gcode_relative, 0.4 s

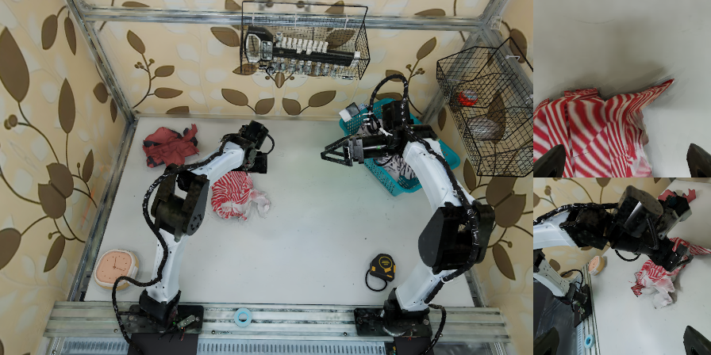R 367 -118 286, 8 95 -32, 70 -28 -66, 94. L 474 112 68, 44 6 -90, 2 -100 -6, 93. Camera -159 46 961, 55 -1 -84, 1 -100 1

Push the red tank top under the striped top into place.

T2 G91 G1 X6.0 Y0.9 Z-34.8 A0.0 B-0.2 C0.1 S91.6
